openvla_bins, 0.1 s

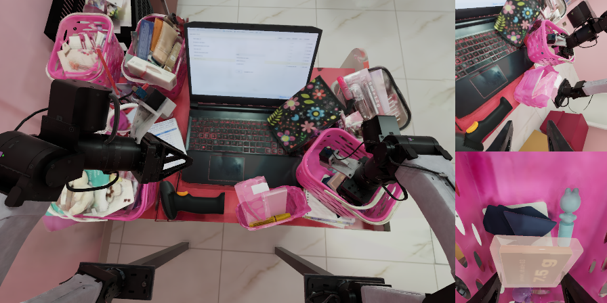R 325 99 651, 4 41 91, 68 -68 28, 63. L -87 13 467, 78 9 62, 57 33 -75, 38. Camera 735, -2 -28 -96

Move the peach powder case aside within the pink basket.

124 125 129 134 117 131 157 128 128 128 128 128 128 103
